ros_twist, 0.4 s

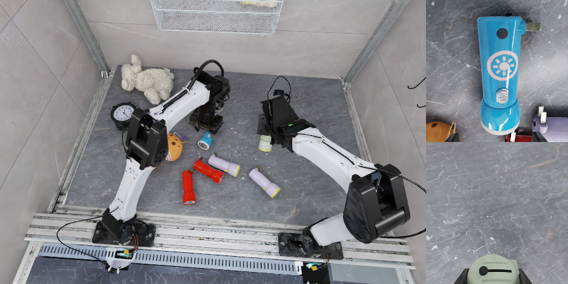R 383 -169 143, 69 -4 -72, -6 -100 0, 37. L 365 60 80, -6 5 -100, -42 -91 -2, 61. Camera -113 8 840, 50 3 -87, 6 -100 1

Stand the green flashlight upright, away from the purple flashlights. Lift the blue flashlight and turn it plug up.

right_twist: {linear: {x: 0.064, y: 0.061, z: 0.014}, angular: {x: 0.05, y: -0.60, z: 0.31}}
right_gripper: {position: 0.000}
left_twist: {linear: {x: 0.027, y: -0.015, z: -0.097}, angular: {x: 0.08, y: -0.10, z: 0.00}}
left_gripper: {position: 0.062}
